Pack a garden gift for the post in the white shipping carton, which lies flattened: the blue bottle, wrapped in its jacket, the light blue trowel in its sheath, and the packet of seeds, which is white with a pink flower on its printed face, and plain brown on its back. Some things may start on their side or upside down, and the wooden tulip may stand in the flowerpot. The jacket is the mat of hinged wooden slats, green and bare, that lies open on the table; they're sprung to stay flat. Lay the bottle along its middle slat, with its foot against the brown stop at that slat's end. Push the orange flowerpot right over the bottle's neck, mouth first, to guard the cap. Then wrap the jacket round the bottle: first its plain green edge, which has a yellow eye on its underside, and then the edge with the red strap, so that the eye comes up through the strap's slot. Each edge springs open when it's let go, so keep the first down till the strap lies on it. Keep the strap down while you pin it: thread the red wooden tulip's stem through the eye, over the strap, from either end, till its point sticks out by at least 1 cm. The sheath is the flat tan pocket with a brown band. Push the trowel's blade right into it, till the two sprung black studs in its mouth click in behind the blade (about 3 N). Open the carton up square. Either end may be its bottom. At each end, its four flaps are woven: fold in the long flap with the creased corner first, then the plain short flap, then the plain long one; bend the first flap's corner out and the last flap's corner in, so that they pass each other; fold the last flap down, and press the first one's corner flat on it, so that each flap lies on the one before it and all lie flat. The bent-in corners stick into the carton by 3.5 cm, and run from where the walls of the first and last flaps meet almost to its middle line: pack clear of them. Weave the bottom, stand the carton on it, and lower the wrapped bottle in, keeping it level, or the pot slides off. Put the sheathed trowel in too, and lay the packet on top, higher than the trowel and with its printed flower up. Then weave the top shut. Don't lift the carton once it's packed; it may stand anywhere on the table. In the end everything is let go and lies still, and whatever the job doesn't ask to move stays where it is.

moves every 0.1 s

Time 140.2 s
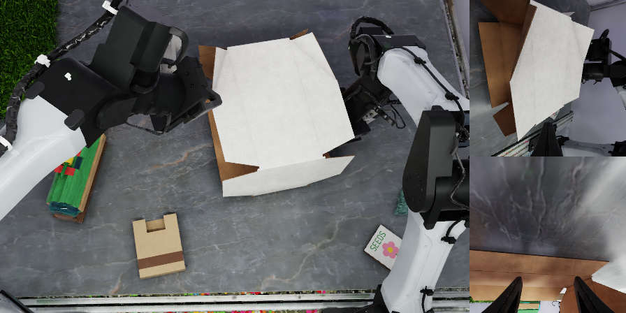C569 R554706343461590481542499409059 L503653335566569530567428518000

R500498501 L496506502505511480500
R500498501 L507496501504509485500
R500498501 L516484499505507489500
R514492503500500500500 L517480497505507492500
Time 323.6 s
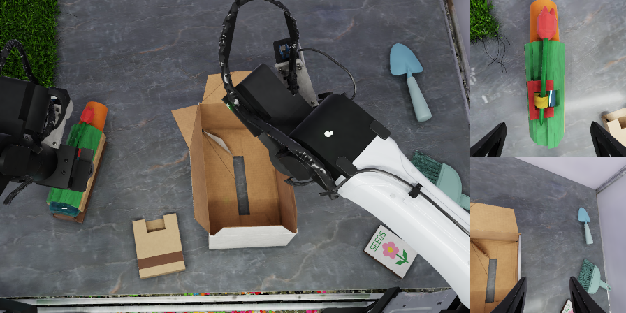C569 R539652332526573563593463505049 L438683319506596529598499482091

R522504518493494509500
R522504518493494509506
R522505518494494509505
R521504518494494510500
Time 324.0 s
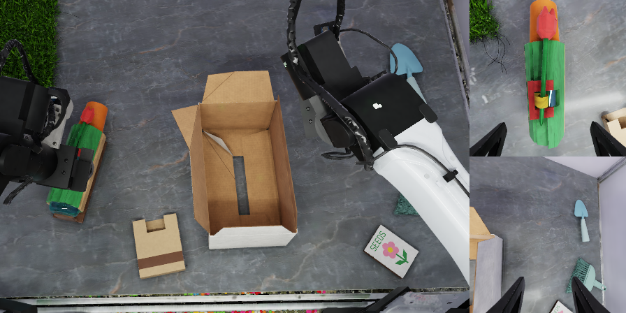C569 R552655338525580555594467506054 L438683319506596529598499482091

R520505521495494510500
R518505525495493510500
R517506529495493509500
R505505525497493508500
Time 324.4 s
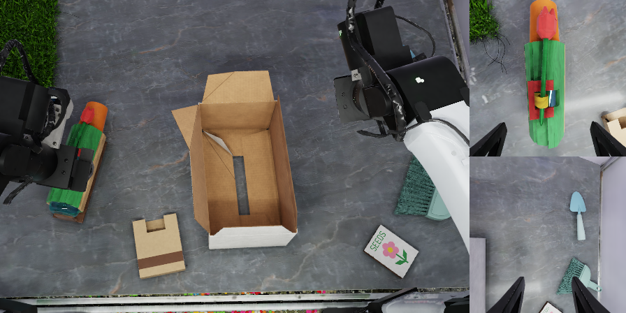C569 R564658343522585547595471508054 L438683319506596529598499482091

R506506522496493508500
R512507518495494508500
R522508518493495509500
R527511520493496508500
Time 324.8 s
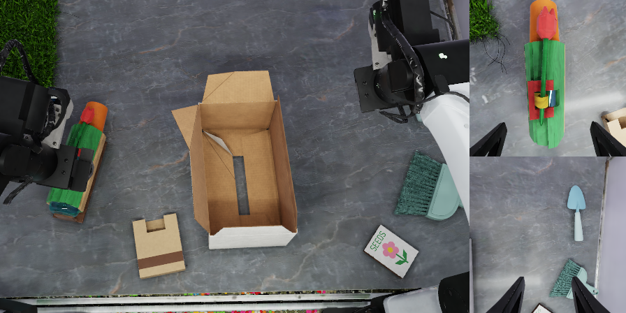C569 R574662347520589540596474510054 L438683319506596529598499482091

R525513520492495509500
R521513521493494509500
R522513522494495509500
R522514522494495509500
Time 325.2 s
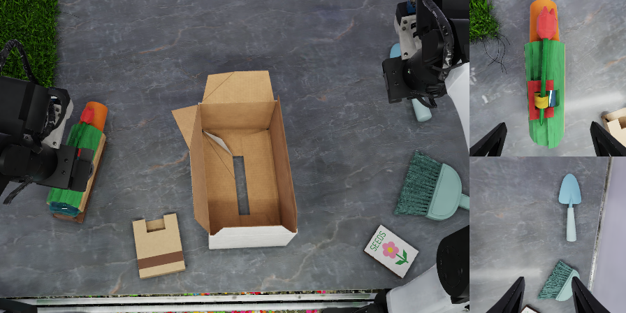C569 R586667352517594531597479511054 L438683319506596529598499482091

R522515522494496509500
R523517522493496510500
R523519521493496510500
R522520519493496510500
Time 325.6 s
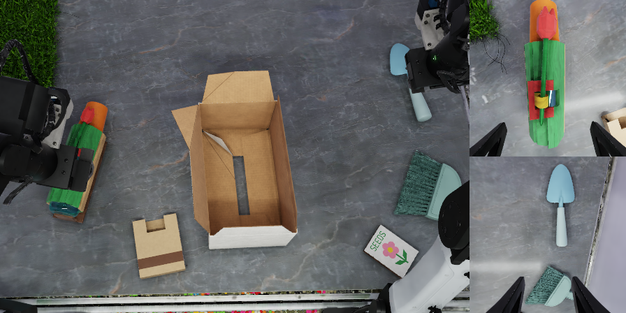C569 R596672357514596523598483511054 L438683319506596529598499482091

R520524517491497510500
R518526516490497510500
R515527515490498510500
R507521509493498510500
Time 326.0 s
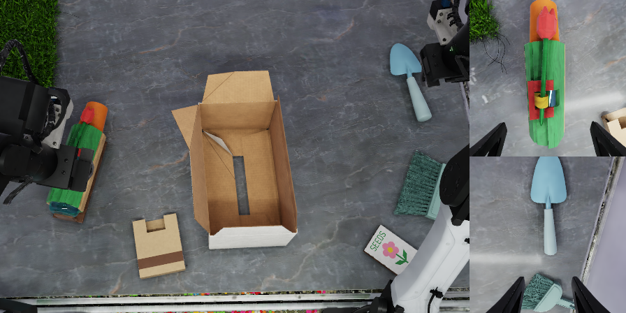C569 R607681363510599512599489512054 L438683319506596529598499482091

R501519505493498510500
R497517504494498510500
R496517506494499509500
R496519504494499509500
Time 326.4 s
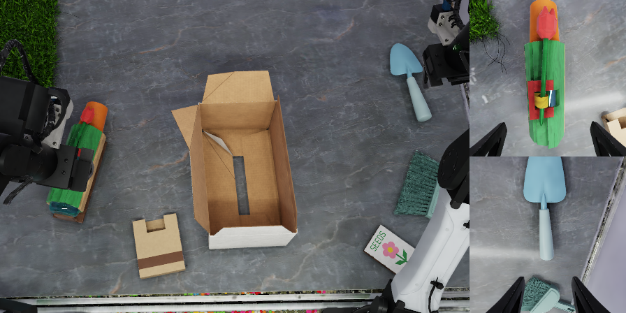C569 R610686364506600505599493513054 L438683319506596529598499482091

R496517502495500509500
R495514502496500508500
R495511503497500508500
R495511504497500508500
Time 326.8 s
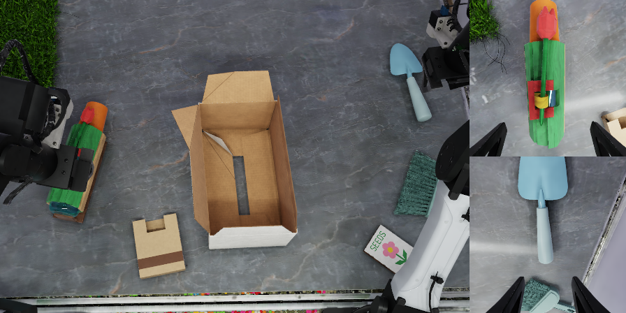C569 R611689364505600500599495513054 L438683319506596529598499482091

R494511504498500507500
R493509504499500506500
R492506505501500504500
R492504506502500504500
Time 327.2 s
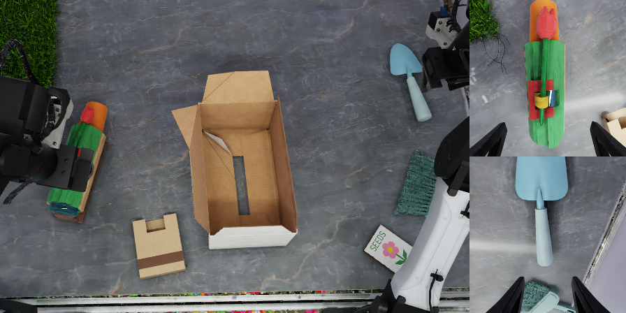C569 R612691364504600498599496513054 L438683319506596529598499482091

R493504506502500504500
R493504505502500504500
R493504505502500504500
R492504505502500504500
R492503506502500504500
R492502506502500504500
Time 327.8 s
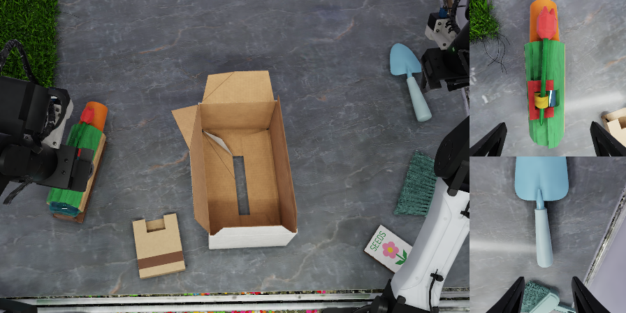C569 R612691364504600498599496513054 L438683319506596529598499482091

R493502506502500504500
R493502506502500504500
R493502506502500504500
R493501506502500504500
R493501506502500504500
R494502505502500504500
R494502505502500504500
R493503505502500504500
R493503505502500504500 L499515503499501499500
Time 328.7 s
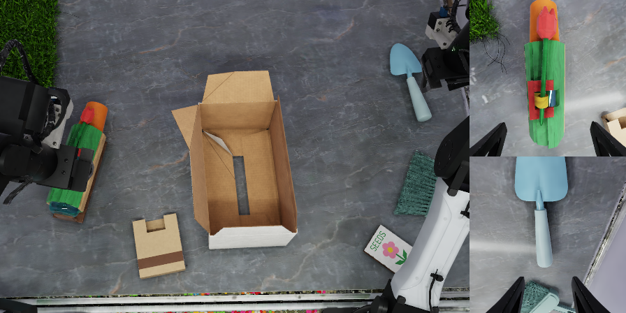C569 R612691365504600498599496513054 L438684319506596529598499482091

R493502505502500504500 L498529506498501499500
R493503504501500504500 L498528507
R493503504501500504500 L500528512
R493503504501500504500 L502525516502502498500
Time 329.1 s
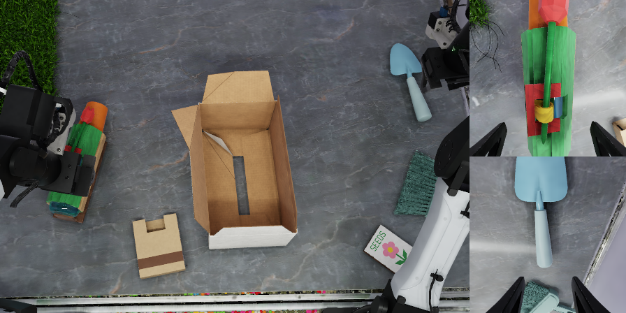C569 R612691365504600499599496513054 L437692319505597525599500483091

R493502504501500504500 L502527517503502499500
R493503504501500504500 L502527515
R495502504501500503500 L502522515503502500500
R495503503501500503500 L502517515504501500500
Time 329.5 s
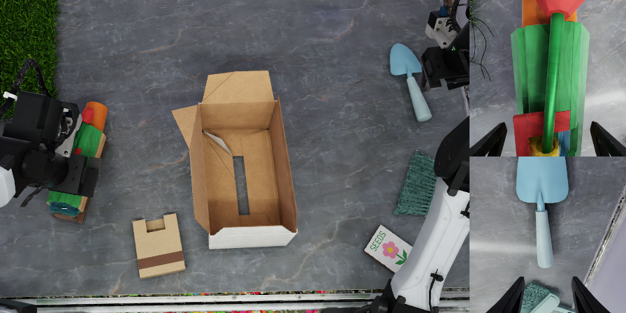C569 R611691365503600499599497513054 L437700321505597525599499483091

R495503503501500503500 L502514513503501500500
R495503503501500503500 L502513511503501500500
R495503503501500503500 L502512509
R496503503501500503500 L501504508
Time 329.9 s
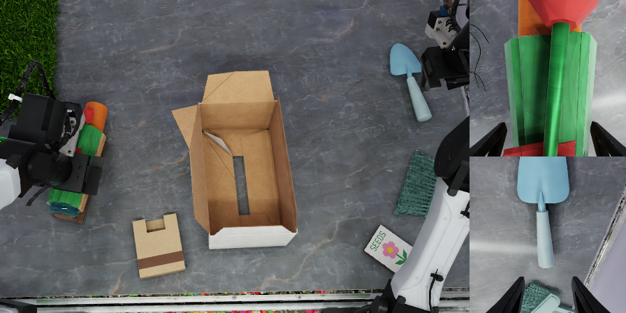C569 R611691365503600499599498513054 L438704323505596527599499483091

R497503502 L501497508503501500500
R498503502 L501495507503501500460
R498503501 L502495507503501500460
R498503501 L502495507503501500460
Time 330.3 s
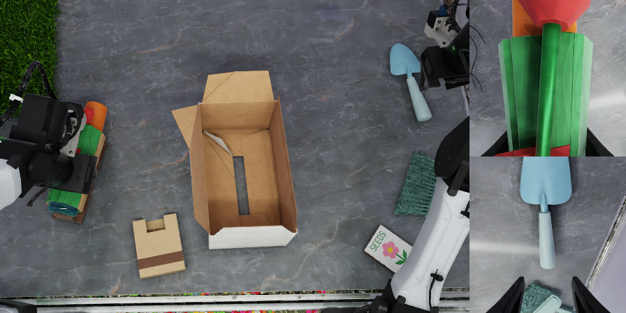C569 R611691365501600500599499513054 L438704323506596526598499482063

R498503501 L500496508503501500460
R498503501 L499496509503501500460
R499503500 L500496509503501500460
R499503501 L500496509503501500490
R499503501 L500496509503501500490
R498503501 L500496509503501500490
R499503501 L500496509503501500490
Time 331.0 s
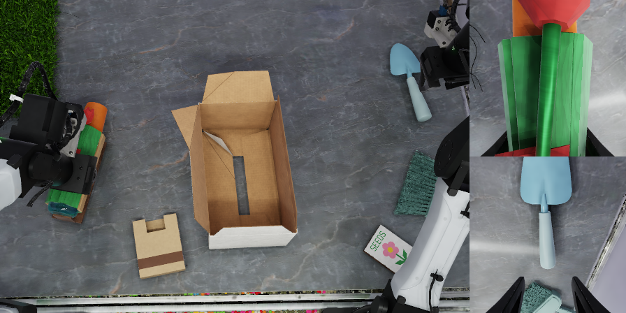C569 R611691365501600500599499513054 L438704322506596526598499482063

R499503501 L500496509503501500490
R499503501 L500496508503500500490
R499503501 L500496508
R499503501 L501496508
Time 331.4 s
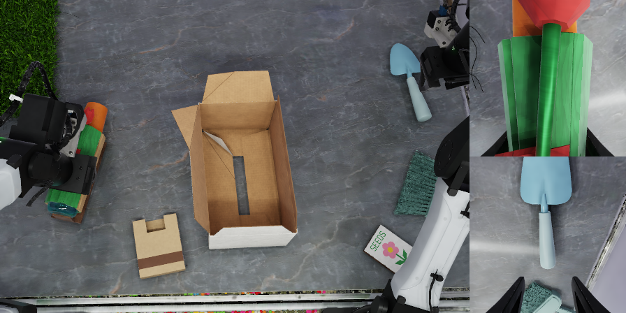C569 R611691365501600500599499513054 L438704323506596526598499481063

R499503501 L501496508
R498503501 L501496508
R498503501 L501496508
R499503501 L500496508
R499503501 L500496508
R499503501 L500496506
R499503501 L500496506
R499503501 L500496506
R499503501 L500496506
R499503501 L500496506
R499503501 L500496506
R498503501 L500496505
R499503501 L500496505
R499503500 L500496505
R499503500 L500496505
R499503500 L501496505
R499503500 L500496505
R499503500 L500478505503500500490
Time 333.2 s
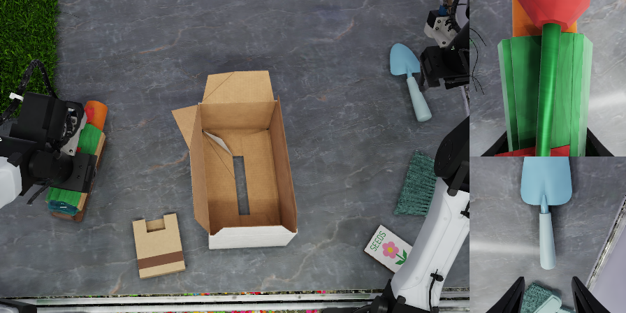C569 R611691365501600500599499513054 L438704323506596526598499481063

R499503500 L501459505504500500490
R499503500 L504446503504500498490
R499503500 L507441499504500496490
R499503500 L514437491502498494490
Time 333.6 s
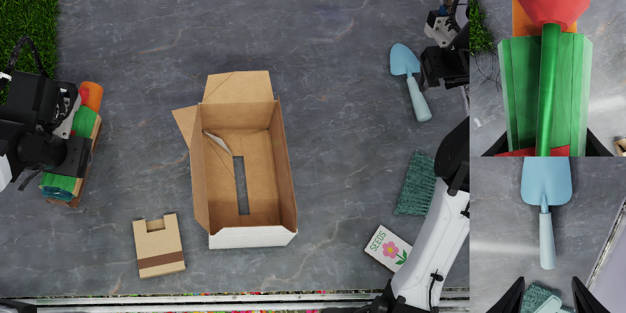C569 R610691365501600500599499513054 L438690327506595530598499482063

R499503500 L520437485499497493490
R499503500 L529444484496495494490
R499503499 L536452484495494496490
R499503500 L544458483495493495490
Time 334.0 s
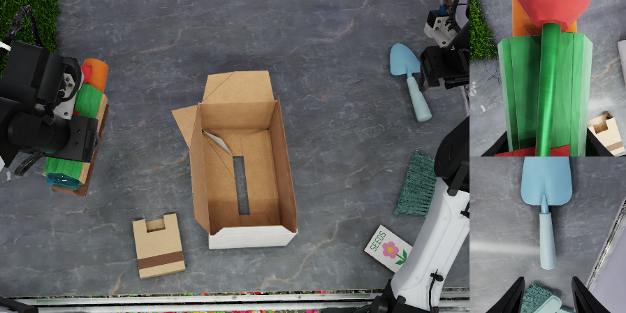C569 R610691365501600500599499513054 L448672327510595531599495484063

R499503500 L546463484494492495490
R499502499 L548467484494491495490
R499502500 L549466485496490495490
R500502500 L546470486498491496490
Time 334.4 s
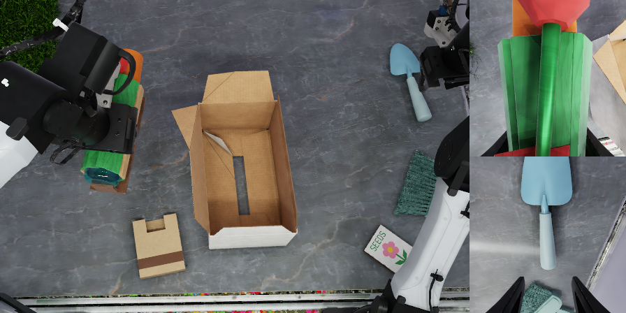C569 R610691365501600500599499513054 L463663325513595528599490488063

R500502500 L540474487498491496490
R500502500 L533479488498491497490
R499502501 L531482490498491498490
R499502501 L533482491499492498490
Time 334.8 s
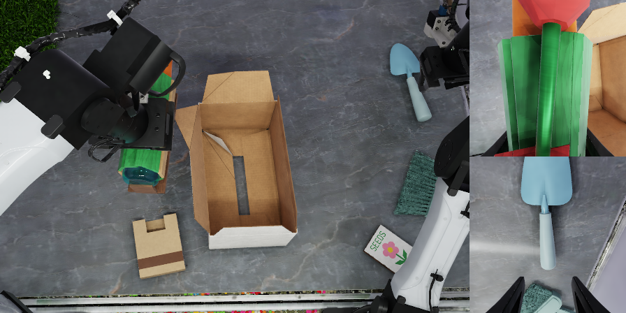C569 R610691365501600500599499513054 L478656323516595527599485493063

R499502501 L534482491500493498490
R500502500 L536483491500493497490
R500502500 L536484491500493497490
R500502500 L534485491500493497490
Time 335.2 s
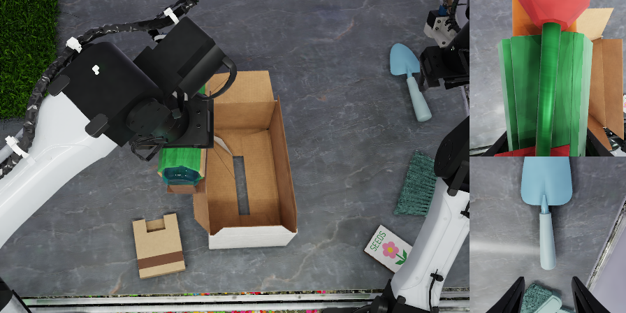C569 R610691365501600500599499513054 L493652322519594527598481497063

R499502500 L535488491501493497490
R499502500 L535491491501492496490
R499502500 L534492491501492496490
R500502500 L534500493502491493490
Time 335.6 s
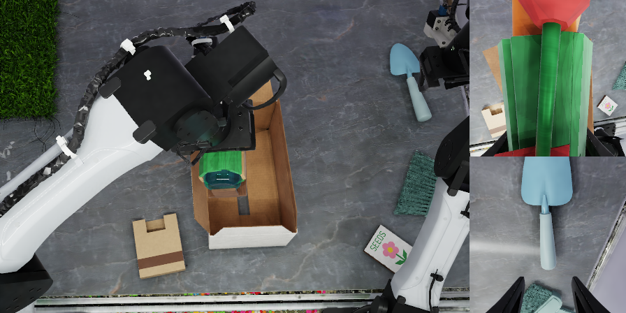C569 R610691365501600500599499513054 L507651320522594527597476502063

R500502500 L535507494503490489490
R500502500 L523505496503491491490
L514513499502493499490
L507512501503495504490
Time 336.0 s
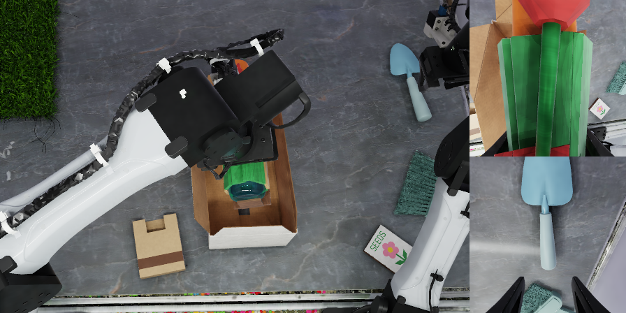C569 R610691365501600500599499513054 L513657318523594527596474508063

L505513503503497506490
L504517502502498508490
L503513500503499508490
L501506499504499507490
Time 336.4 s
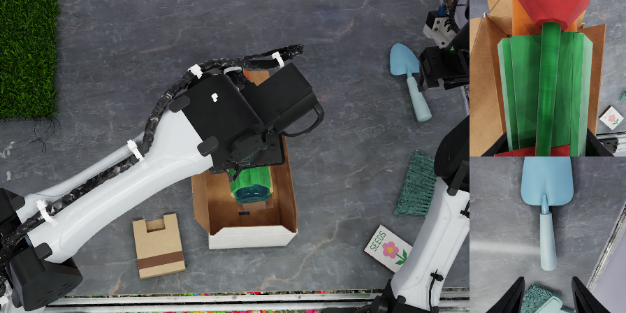C569 R610692365501600500599499513054 L515665319515596525598482510063

L499503498504499506490
L497501497504499506490
L495501498504499506490
L495502498503499507490
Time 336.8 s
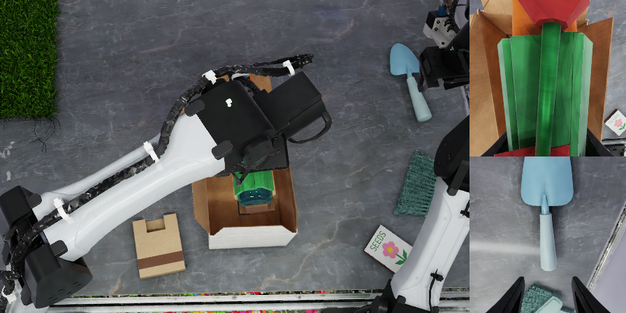C569 R610692365501600500599499513054 L516669319511596526598486510063

L495502497503499507490
L494501497503499507490
L493496497503500504490
L493490497503500501490
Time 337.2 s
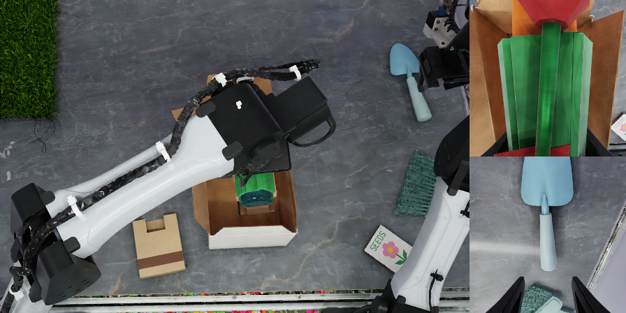C569 R610692365501600500599499513054 L517671319509596526599489510063

L493489497503500501490
L493489497503500501490
L493489497503500501490
L493489497503500501490
L493489497503500501490
L493489497503500501490
L493489497503500501490
L493490497
L494490497
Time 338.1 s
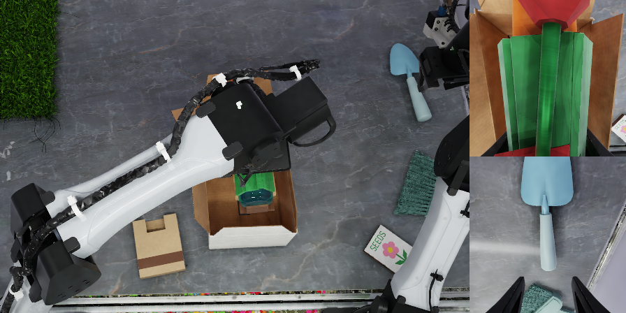C569 R610692365501600500599499513054 L517671319508596527599489510063

L494490496
L494490496
L494490496
L494490496
L494490496
L494490496
L495491496
L496494497
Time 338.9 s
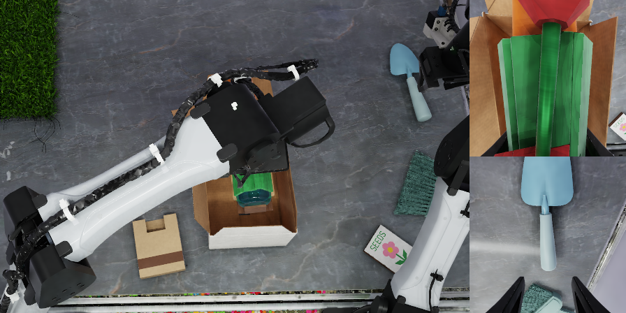C569 R610692365501600500599499513054 L516668319509596528599488510063

L498499498
L499502500
L499503500
L500503500
L500503500
L500503500
L500503500
L500503500
L500503500
L500503500
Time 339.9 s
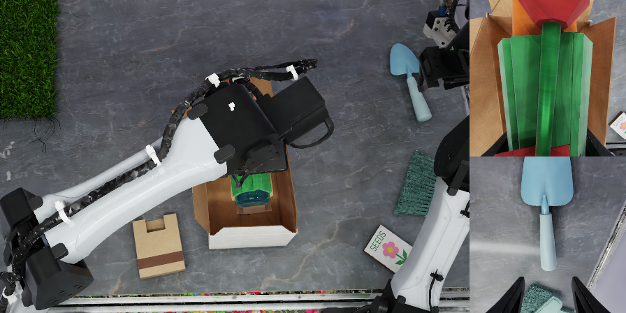C569 R610692365501600500599499513054 L515668318508596528599489509063

L501506498499500502490
L502509496499500503490
L502512495499500504490
L502514495499500504490
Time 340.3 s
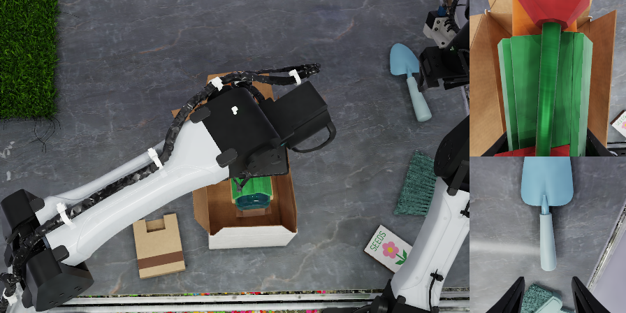C569 R610692365501600500599499513054 L516668317507596528599490508063

L502516496499499505490
L501517497499498505490
L502517498499498505490
L502519498499498505490
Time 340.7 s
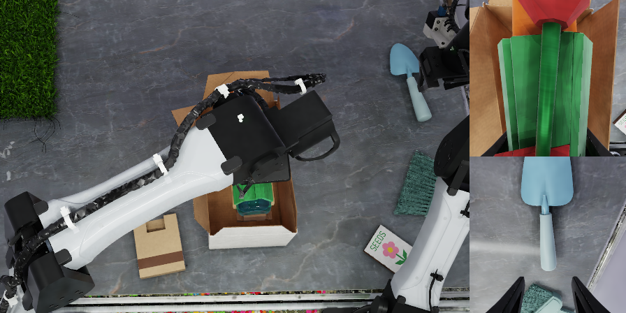C569 R610692365501600500599499513054 L516669315506596529599491508063

L501519499498498505490
L500519500498499505490
L500517501498499505490
L500517502498499505490
L500517502498499505490
L500517502498499504490
L501517502498499504490
L501517502498499504490
L501516502498499504490
L501516502498499504490
L501516502498499504490
L501516502498499504490
L501516502498499504490
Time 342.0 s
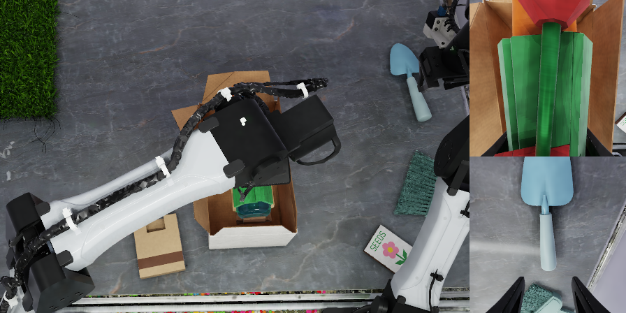C569 R610692365501600500599499513054 L516670315505596529599492508063

L501516502499499504490
L501514502499499503490
L500508501
L500503501
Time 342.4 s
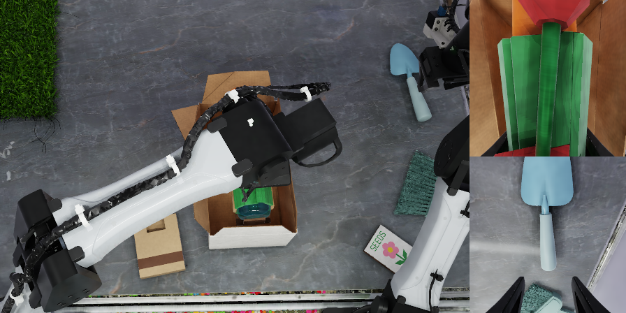C569 R610692365501600500599499513054 L516673315502596527599495509063

L500503501
L500503501
L500503501
L500502501
L501502501
L501502501
L501502501
L501502501
hold
L501502501
L504509500501500501490
L508515500501500502490
L507516499502500500490
L506513498502500498490
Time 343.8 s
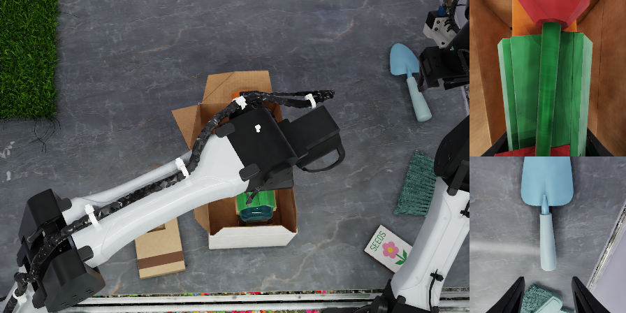C569 R610692365501600500599499513054 L517678315500596528600497509063

L503517499501500497490
L503516501500500496490
L504515503501500494490
L505514503502500494490
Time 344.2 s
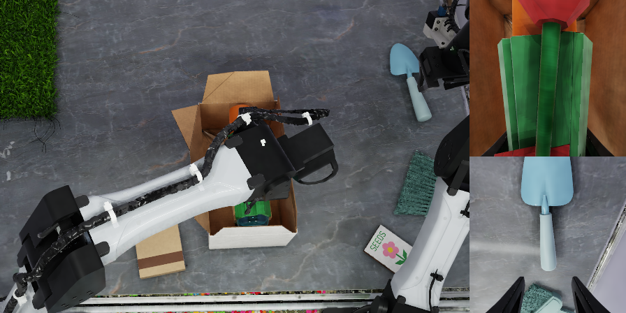C569 R610692365501600500599499513054 L517689314498596527600500509063

L506517503501500495490
L506515502501500496490
L506514503500500496490
L504513502
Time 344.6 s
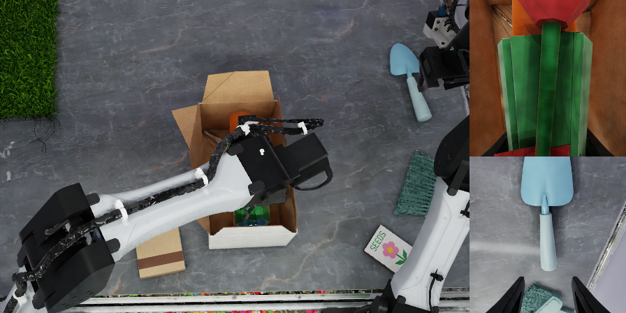C569 R610692365501600500599499513054 L517696314499596528600498509063

L502515502
L502515501
L502512500
L502511500
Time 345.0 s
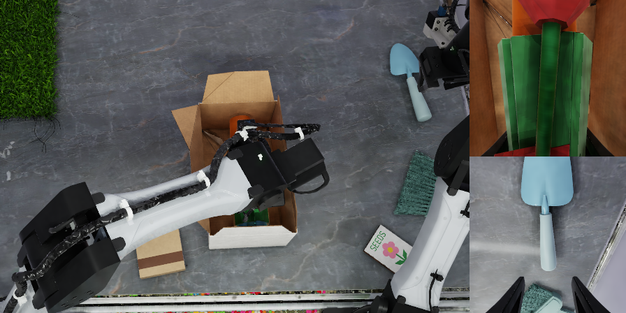C569 R610692365501600500599499513054 L518699314500596528600497509063

L502511500
L501512500
L501512499
L498508498498500502490
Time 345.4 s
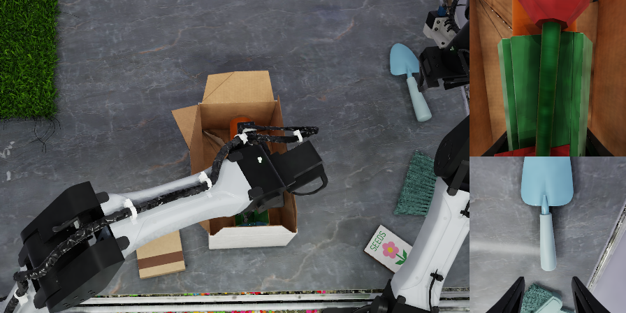C569 R610692365501600500599499513054 L518702315501596529600497509063

L496503496498500503490
L495502497498500503490
L495502498498500503490
L495502498498500503490
L495502498498500503490
L495502498498500503490
L495502498498500503490
L496502498
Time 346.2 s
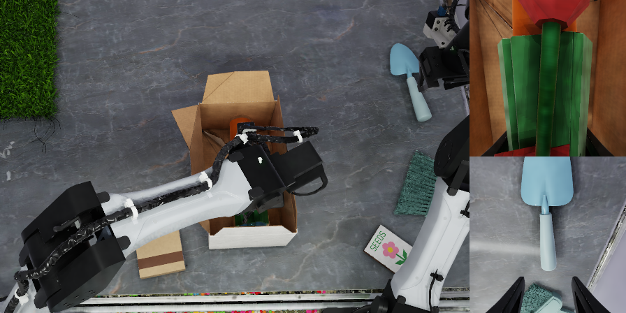C569 R610692365501600500599499513054 L518702314500596528600497509063

L496502499
L497501499
L498501499
L498501499
